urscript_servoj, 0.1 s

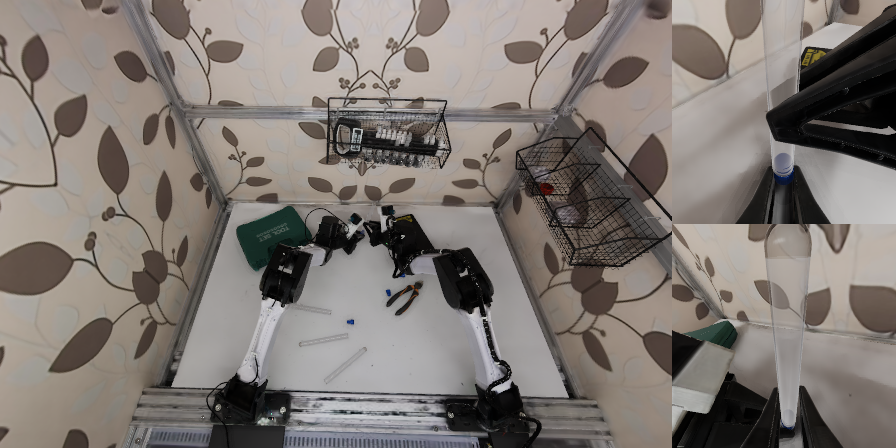R joints 20 145 89 44 -18 14, 585 -21 68, 75 63 -19, 56 -77 -31, 14. L joints -20 151 100 22 31 15, 575 4 12, 54 -74 -40, -81 -58 0, 14. Camera -98 69 918, 63 3 -78, 2 -100 -1
servoj([0.3552, 2.5286, 1.5451, 0.7715, -0.3177, 0.2424]) # right
rq_move(217) # right
servoj([-0.3526, 2.6280, 1.7437, 0.3835, 0.5348, 0.2534]) # left
rq_move(217) # left

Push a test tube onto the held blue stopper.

servoj([0.3620, 2.5539, 1.5449, 0.7952, -0.3098, 0.2444]) # right
rq_move(255) # right
servoj([-0.3515, 2.6280, 1.7450, 0.3807, 0.5363, 0.2534]) # left
rq_move(144) # left
